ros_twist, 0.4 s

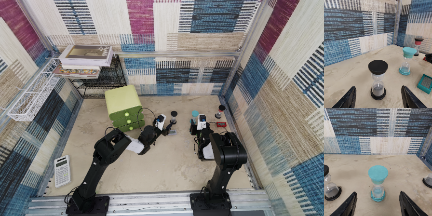R 422 -299 113, 99 -1 -16, -1 -100 0, 66. L 437 -110 105, 76 -64 -2, -65 -76 0, 66. Camera -109 -60 904, 63 -2 -78, -3 -100 0

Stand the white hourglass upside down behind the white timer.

right_twist: {linear: {x: 0.001, y: 0.000, z: -0.002}, angular: {x: 0.00, y: 0.01, z: 0.00}}
right_gripper: {position: 0.066}
left_twist: {linear: {x: 0.000, y: 0.000, z: -0.004}, angular: {x: 0.01, y: 0.01, z: 0.00}}
left_gripper: {position: 0.066}
